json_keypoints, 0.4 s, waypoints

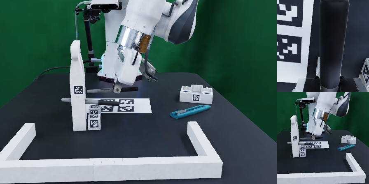R 386 -18 83, 2 -34 -94, 100 7 0, 12. Camera 1059 -27 279, -95 9 -30, 10 100 1
{"arm": {"points": [383.5, 22.5, 196.1, 370.3, -19.2, 83.2, 402.2, -17.0, 83.2]}}

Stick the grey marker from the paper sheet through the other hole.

{"arm": {"points": [384.2, 4.4, 194.6, 372.0, -37.5, 81.8, 401.6, -35.4, 81.7]}}
